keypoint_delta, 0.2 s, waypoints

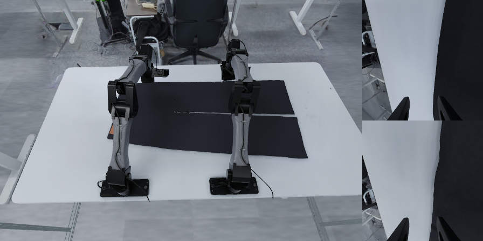R 244 783 782, -2 91 41, 5 41 -91, 37. L -187 782 776, -3 87 49, 5 49 -87, 38. Camera 834, -1 85 53, 100 1 0

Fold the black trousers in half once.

R501503500498503496498499504 L500504498500497504500502496
